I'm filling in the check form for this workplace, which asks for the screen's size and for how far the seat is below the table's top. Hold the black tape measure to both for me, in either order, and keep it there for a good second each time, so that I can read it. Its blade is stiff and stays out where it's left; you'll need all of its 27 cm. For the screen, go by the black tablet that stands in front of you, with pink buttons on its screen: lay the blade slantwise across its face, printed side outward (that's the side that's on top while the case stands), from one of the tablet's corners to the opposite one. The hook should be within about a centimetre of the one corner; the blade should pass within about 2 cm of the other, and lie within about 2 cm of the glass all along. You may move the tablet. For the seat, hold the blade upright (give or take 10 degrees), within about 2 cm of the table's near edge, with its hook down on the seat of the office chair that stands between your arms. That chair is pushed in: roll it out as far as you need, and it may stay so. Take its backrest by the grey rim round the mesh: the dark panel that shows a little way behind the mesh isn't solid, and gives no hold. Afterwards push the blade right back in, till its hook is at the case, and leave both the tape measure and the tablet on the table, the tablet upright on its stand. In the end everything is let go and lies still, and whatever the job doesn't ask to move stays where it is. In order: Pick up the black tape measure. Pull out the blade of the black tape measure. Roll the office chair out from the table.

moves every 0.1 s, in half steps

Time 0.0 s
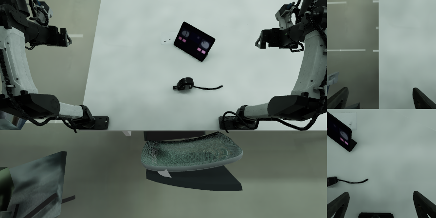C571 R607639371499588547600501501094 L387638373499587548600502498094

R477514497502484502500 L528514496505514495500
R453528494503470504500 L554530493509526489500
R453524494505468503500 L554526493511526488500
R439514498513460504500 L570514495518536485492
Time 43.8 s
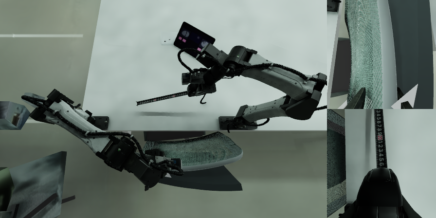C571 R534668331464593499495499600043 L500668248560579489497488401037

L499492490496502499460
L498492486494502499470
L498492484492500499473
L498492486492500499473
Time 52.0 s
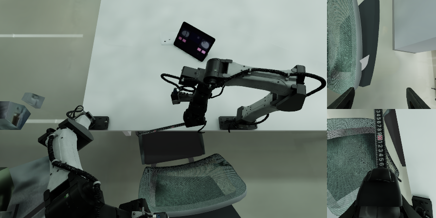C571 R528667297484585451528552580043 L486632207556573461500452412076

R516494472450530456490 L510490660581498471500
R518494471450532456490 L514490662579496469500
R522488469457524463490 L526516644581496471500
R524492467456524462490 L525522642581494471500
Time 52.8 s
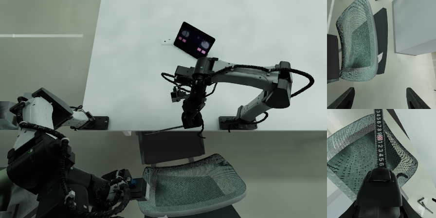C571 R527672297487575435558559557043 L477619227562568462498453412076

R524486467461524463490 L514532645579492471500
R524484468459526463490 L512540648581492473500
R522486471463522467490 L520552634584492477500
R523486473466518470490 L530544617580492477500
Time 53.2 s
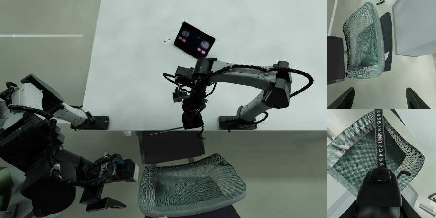C571 R527672296487572432566558549043 L472617235565566462497453412076

R518484471465520468490 L525552622580492477500
R517484474461526465490 L511572640584490479500
R517484474463524467490 L512572636586488480500
R515484476463524467490 L512554634582490477500
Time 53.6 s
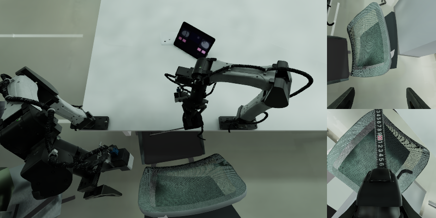C571 R527672296486570429572556541043 L469620241567565464496455411076

R511482476461526467490 L512562634582490477500
R511482476464522471490 L517574625584490482500
R509484479463524469490 L512582634586488482500
R507484479461526467490 L510578636586490480500
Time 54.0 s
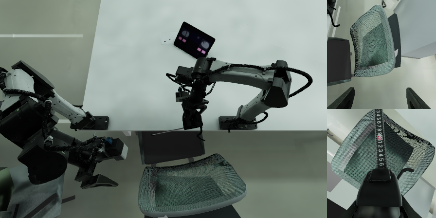C571 R527672296485567427579553532043 L465623247568564465496456410076

R507484479464522471490 L513578627586490482500
R507484479463524469490 L510580632584490482500
R505482479463526467490 L508590632587490484500
R507482479464524471490 L511592626587488486500
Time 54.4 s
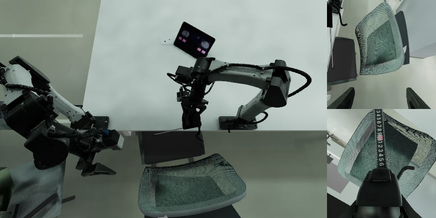C571 R526672296483565426584549523043 L461629254569565468496459409076

R506484481463526469490 L507592628587488486500
R507484479466522472490 L514576617585490484500
R504484481461528467490 L509592624587490488500
R500486484458536461490 L507596626587490488500
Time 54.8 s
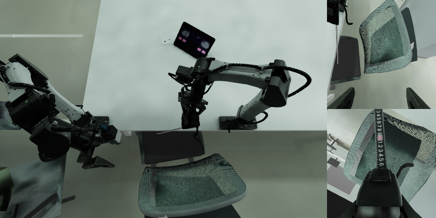C571 R525673296480562425589544513043 L459635259570565469496461408076

R502484484461530465490 L510588620587490488500
R500488484463534463490 L507592622589490488500
R498490482462538459490 L505594624589492488500
R502490482463532465490 L508590618587492490500
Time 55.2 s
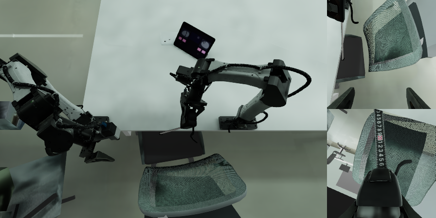C571 R524674297477561424594534498043 L456642263570566472497464407076

R500494482467534462490 L505594623588492492500
R496496482469536462490 L504600621589492490500
R500492482471530468490 L504596617590492492500
R504486481474522475490 L509578610588492492500
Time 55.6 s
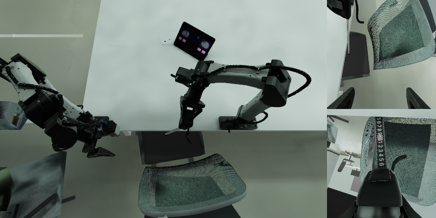C571 R522677297474560424596522484043 L454649267570567474498466406076

R499490480478520473490 L511572608585494490500
R497496478480518470490 L505584614588494492500
R497502478484518468490 L500594619590494494500
R499506480484516468490 L504584617588494494500
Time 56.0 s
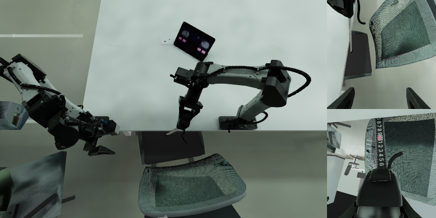C571 R520678297472560425596515476043 L452654269570567475498468405076

R501512480486514468490 L509568608586494492500
R501516480487512467490 L514558603586494492500
R503518479487512467490 L513554599584494493500
R504520481487510467490 L513554599584494493500
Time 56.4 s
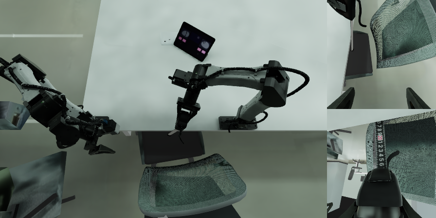C571 R518680296472563427595508471043 L452655270570567476498468405076

R504518481488510469490 L514556601584494493500
R504518481488510469490 L512556601586494492500
R504514481488508471490 L511546595582494493500
R508508483489506475490 L511526583573496490500
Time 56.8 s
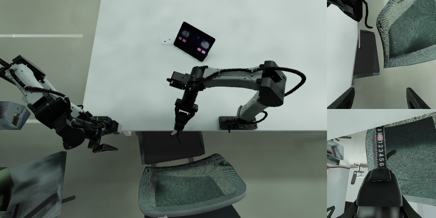C571 R516683296474565429595501467043 L452661274569570484499478402076

R510502485487504480490 L512512575563498489500
R510496485488504484490 L511504565555500488500
R510494483486502486490 L511498553547500490500
R510494483486502486490 L512492541539500489500
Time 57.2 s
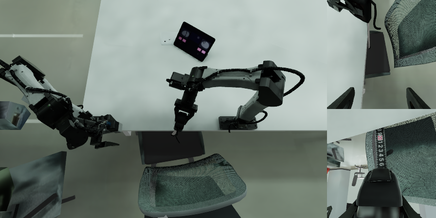C571 R516684296475566429594500466043 L452663279569572494499492400076

R512494482486502486490 L513488533531500488500
R512492484486502488490 L512486527523500489500
R510490485488500489490 L509488519517500492500
R510488486489500491490 L508492513511498494500
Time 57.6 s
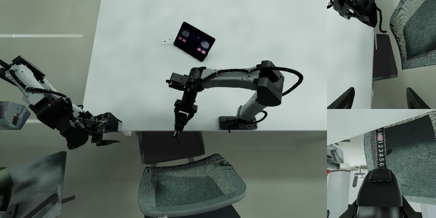C571 R517684295477565428594495466043 L453662282572570500498502400076

R508488487491500493490 L505494507505498495500
R505490491494500497490 L503494504
R503492495
R500494498
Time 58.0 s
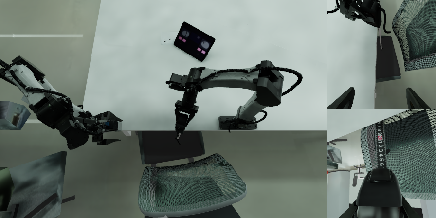C571 R518683294479563426594492466043 L453662283573568503499505400076

hold
hold
hold
hold
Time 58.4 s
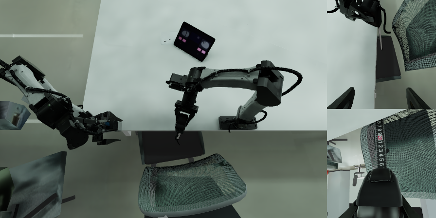C571 R518683294479563425594492466043 L453662283573568503499505400076

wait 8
R501530508
R500558514
R500566514
R502578516
R502574518505500503490
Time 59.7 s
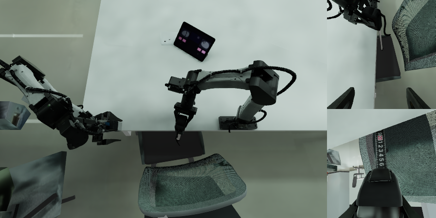C571 R518690294480563425594489467043 L453662283573569503499505400076

R501568522505500507490
R501562522505500505490
R501554520505500505490
R502548516505500503490
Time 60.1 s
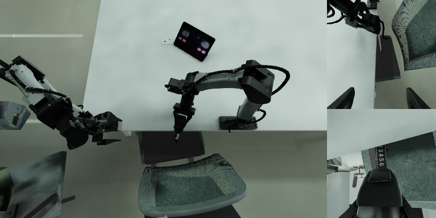C571 R517696295479563425594491466043 L453662283573569502499505400076

R506546513505500503490
R508544511
R510540511
R510540511
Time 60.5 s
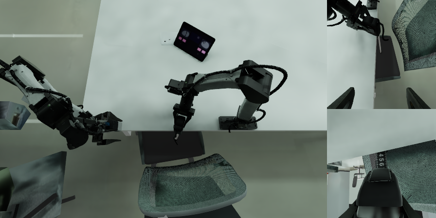C571 R517698296479563425594492466043 L453662282573569502499504400076

R510540511
R510540511
R512538511
R512534511
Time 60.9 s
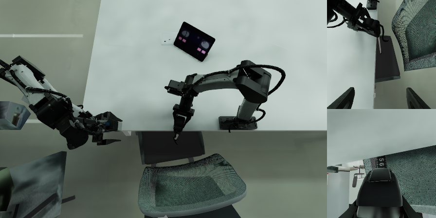C571 R517700296479563425594492466043 L453662282573569502499504400076

R512530511
R512528511
R512528511
R512528511
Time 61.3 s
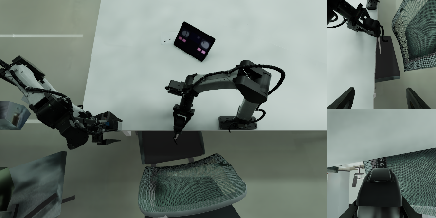C571 R517701296478563426594493466043 L453662282573569502499504400076

R509524509
R507516505
R505510503
R504506501
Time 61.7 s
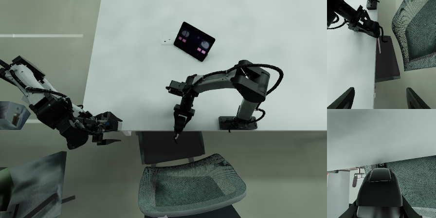C571 R518703296478563426594493466043 L453662282573569502499504400076

R502504502
R502504502
R502502502
hold
R502502502
hold
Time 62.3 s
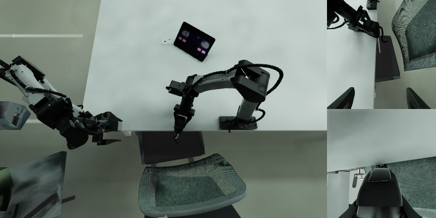C571 R518703297478563426594493466043 L453662282573569502499504400076

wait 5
R500500500
hold
R500502500
hold
R500504500
R500504500
R500504500
R500504500
R500504500
R500504500
hold
